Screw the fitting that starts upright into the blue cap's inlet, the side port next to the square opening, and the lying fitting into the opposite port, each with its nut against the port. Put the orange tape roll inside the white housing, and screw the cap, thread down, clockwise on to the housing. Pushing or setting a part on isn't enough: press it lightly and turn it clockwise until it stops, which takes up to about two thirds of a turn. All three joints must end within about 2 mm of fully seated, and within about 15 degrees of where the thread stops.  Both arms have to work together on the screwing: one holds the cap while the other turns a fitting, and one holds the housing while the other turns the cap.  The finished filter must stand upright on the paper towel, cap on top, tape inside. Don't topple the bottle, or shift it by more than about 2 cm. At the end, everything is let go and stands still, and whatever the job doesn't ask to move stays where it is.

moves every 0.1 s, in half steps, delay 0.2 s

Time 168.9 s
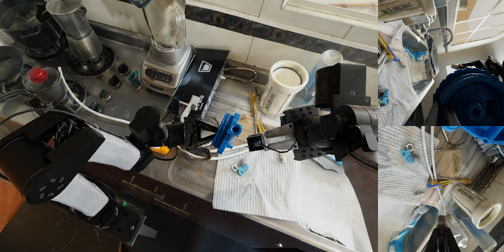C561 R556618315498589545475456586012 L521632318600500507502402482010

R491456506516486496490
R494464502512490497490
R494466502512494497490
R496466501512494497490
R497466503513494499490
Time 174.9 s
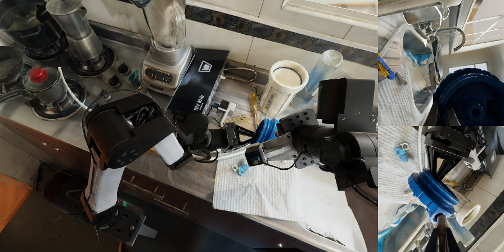C561 R554619311496585553466449579012 L548645321600503508505401484010

R499512487
R500514485
R502516484494500502490
R501516487484500502490 L499496503
R500518489475500502490 L500496504
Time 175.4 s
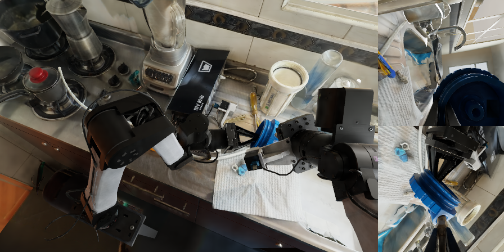C561 R554619310497583556466447577012 L548645320600504506505401484010

R500518494466500501490 L500496504
R500520496459500499490 L499496503
R500518496454500499490 L499496503
R500518494452500498490
R499514496454500499490 L499496498
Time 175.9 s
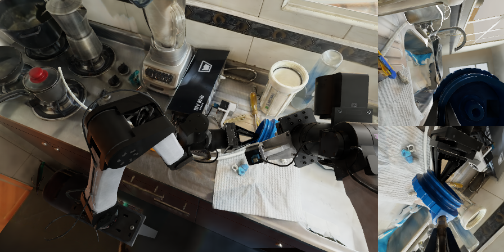C561 R554620312497590543466458584012 L548645321600504508505401484010

R499510496456500498490 L501496497
R497508499465500499490 L500496496
R498504501472502500490 L500496496
R499502496483502500490 L500498496
R500500494487502501490 L500498496
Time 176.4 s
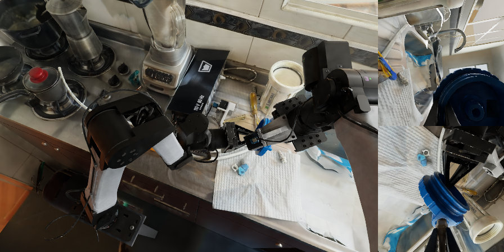C561 R554621313498597524464477591012 L548645322600503509505401484010

R500500494492502501490 L500500496
R501500497494502500490
hold
R501504502
R501504502
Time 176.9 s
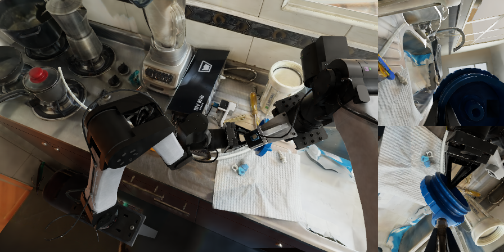C561 R554620313498598520465480591012 L548644321600503508504401484010

R501504502
R501504502
hold
hold
hold
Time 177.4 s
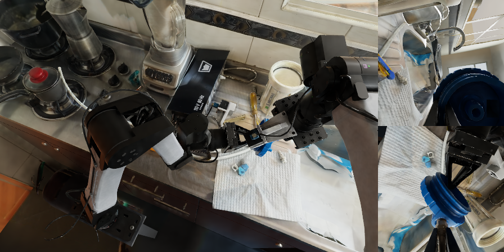C561 R554620313498598518465482592012 L548644321600503508504401484010

hold
R500502500499544509490
R501504502499590520490
R501508502498626527490
R499510503498646531490
R499514503498654533490
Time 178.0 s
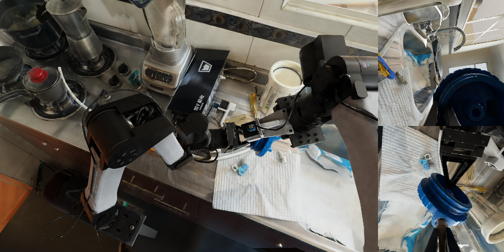C561 R554621312498598518496482598012 L548645321600503508504401484010

R499516503498660533490
R499516503498656533490
R501514502498652533490
R499516503499638530490
R499516503500626526490
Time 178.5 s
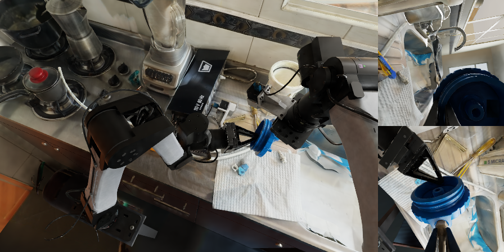C561 R554622311497598519572489568012 L548645321600504508505401484010

R499518503499610524490 L500494500
R499514503500596522490 L502490499
R499514503501584519490 L502488499
R499514503500578517490 L503488501502500495491
R500500500500500500490 L503486501502500495491
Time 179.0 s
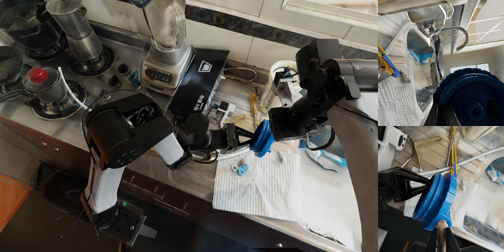C561 R553623311498598519600502504012 L548646321600506507507401486010

R500500500500500500490 L501484504503498492491
R500500500500494500490 L501484504503498492491
L503488501502500495491
R499506498 L503490501
R499506498 L502490499
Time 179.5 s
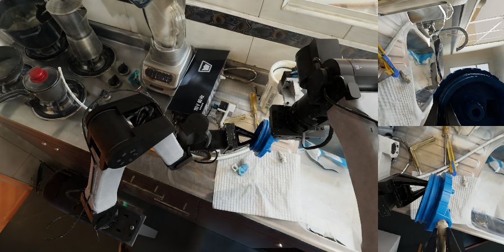C561 R553623311498598520600503495012 L548646321600505508506401485010

R499506498498498501522 L502490499
R499506498498498501522 L503490501
R499506498498498501517 L502492499
R497506497 L502506499
R497506497 L502506499
R499506496 L502506499
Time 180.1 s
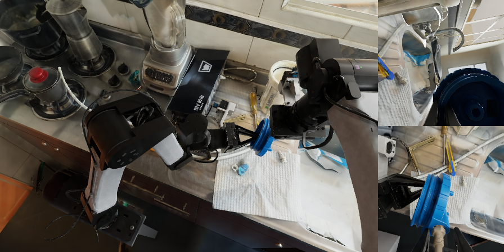C561 R553623311499598520600502495032 L548644321600502508503401484010

R498496494 L502506499
R497486493 L502506499
R497470493 L502504499
R498452490 L500504500
R501448491 L489504500521500504491
R502448488 L477510501542500509491
R502464488 L459504499581498513491
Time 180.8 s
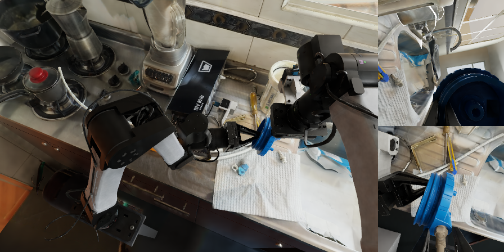C561 R553620310497598518600504496032 L549642321600499507500402481010

R501476493 L443496497611498513491
R502484495 L434488501633496513491
R502482499 L434488501642496514491
R503482501506502498500 L436494498647496516491
R503482503506502498500 L437500493648496518491
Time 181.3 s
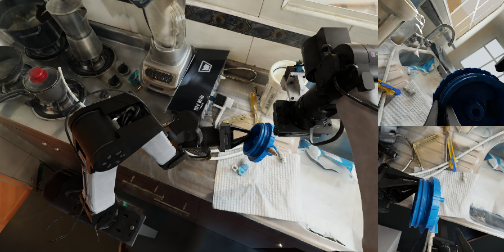C561 R552617309497599517600504496032 L542638320600498506502426433010

R515508509503500497500 L437504493648496520491
R528536515499498496500 L436510496645494521491
R544582523493494494500 L436514496643494522491
R560618532489492494500 L438518495641494523491
R566640540487488494500 L438522495640494526491
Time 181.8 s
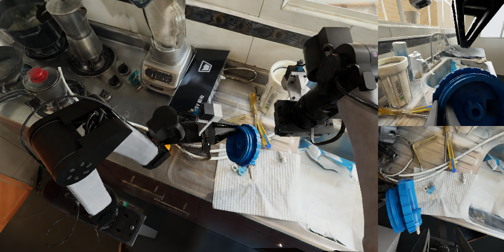C561 R554619309497599516600503497032 L531630320600494505506511401010

R569642548490486496500 L439524492640494526491
R568638550491484495500 L439526492637492524491
R570634550494484496500 L439528492635492525491
R564626545494484496495 L443532493624494525491
R561618538494486496495 L448534495616494525491
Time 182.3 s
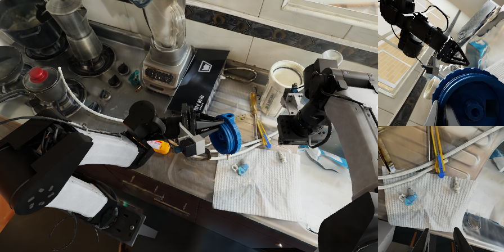C561 R567648315497600503600503502032 L519623321600493505508592461010

R545590527497488497500 L461542494584496522491
R535566518497490497500 L470550495557496522491
R521534509499492496500 L483554496525496520491
R512518502499494496500 L488552498507496517491
R507508501 L491552499493496516491
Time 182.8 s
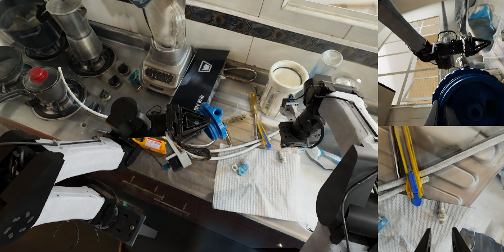C561 R575665321496600499600504507028 L512619320600495504504597523010

R506506500 L492554501484496515491
R507506497 L490552502482496514491
R507506497 L491550504482496514491
R505506496 L493544503481496512491
R503506497 L497530503486496508491
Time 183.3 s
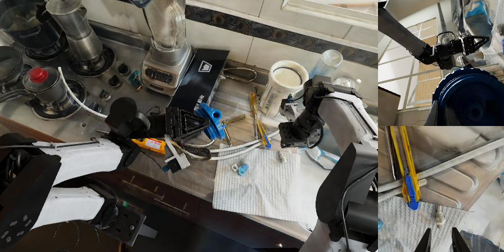C561 R576665321497600500600503509028 L511622320600497504502597526010

R502506495 L499520503490498506491
R500506496 L499512503493498503491
R500504496 L500504504
R500504496
R499504496
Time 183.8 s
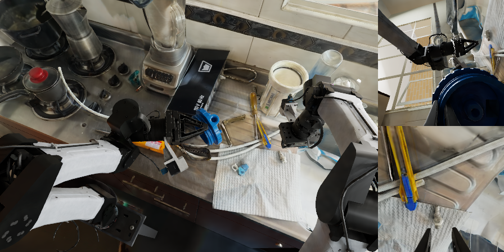C561 R576665321498600500600502509028 L511626320600501505498598520010

R499502496
hold
hold
hold
R497510497
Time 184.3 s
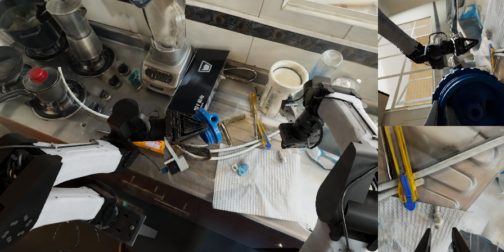C561 R576666321498600499600502509028 L511626320600501506498598519010

R494520496500498500500
R491536493500496500500
R490542496503494501500
R492540501504494500500
R495536509506494500500
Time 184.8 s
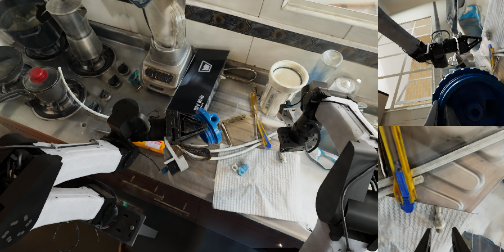C561 R576671318497600497599503510028 L511626320600501506498598519010

R497526514508496499500
R499522513506496498500
R499514513506498498500
R498510512
R497504508504498499487
